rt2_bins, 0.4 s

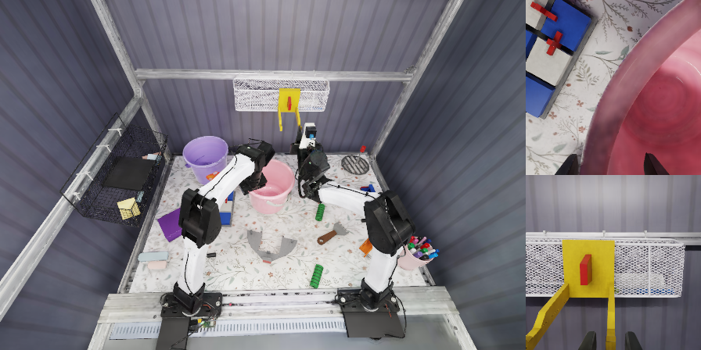R 504 -96 371, 95 0 31, 0 -100 -1, 21. L 382 107 169, 23 12 -97, 48 -87 0, 47. Camera -141 71 878, 64 -2 -76, -2 -100 1

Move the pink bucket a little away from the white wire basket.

0 128 128 128 128 128 128 198 128 128 128 128 128 128 127
